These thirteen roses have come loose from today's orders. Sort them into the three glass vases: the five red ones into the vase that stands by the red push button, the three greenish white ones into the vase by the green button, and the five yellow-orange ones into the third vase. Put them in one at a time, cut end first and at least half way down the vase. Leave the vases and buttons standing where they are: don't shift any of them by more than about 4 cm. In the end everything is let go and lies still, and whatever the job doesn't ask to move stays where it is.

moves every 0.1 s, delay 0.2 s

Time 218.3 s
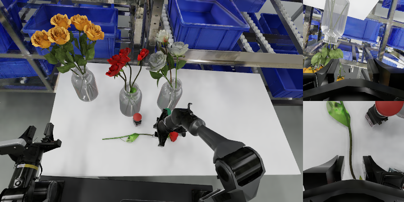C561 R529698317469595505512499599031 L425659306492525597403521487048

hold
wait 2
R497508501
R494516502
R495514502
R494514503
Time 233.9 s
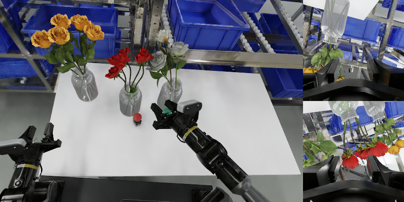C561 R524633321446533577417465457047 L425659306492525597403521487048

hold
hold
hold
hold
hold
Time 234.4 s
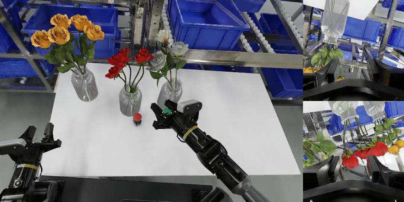C561 R524633321446533578417465457047 L425659306492525597403521487048

done
